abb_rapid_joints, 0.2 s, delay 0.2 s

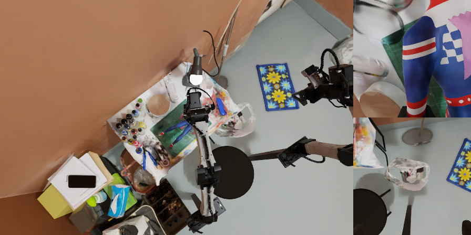R joints -14 76 98 -84 -7 -12, 270 -355 315, 47 1 -88, 0 -100 -1, 94. L joints -24 136 134 -68 -1 81, 495 93 132, 32 -11 -94, -91 24 -34, 14. Camera 283 312 1185, 21 -13 -97, -53 -85 0
T_ROB_R: MoveAbsJ [-13.9,76.4,97.8,-84.4,-7.2,-12.1], vmax, fine, tool0;
T_ROB_R: g_MoveTo 94.0;
T_ROB_L: MoveAbsJ [-24.2,136.4,134.1,-68.1,-1.4,81.3], vmax, fine, tool0;
T_ROB_L: g_MoveTo 14.4;

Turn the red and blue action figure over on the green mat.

T_ROB_L: MoveAbsJ [-24.1,134.1,135.1,-68.6,-1.3,81.3], vmax, fine, tool0;
T_ROB_L: g_MoveTo 0.0;
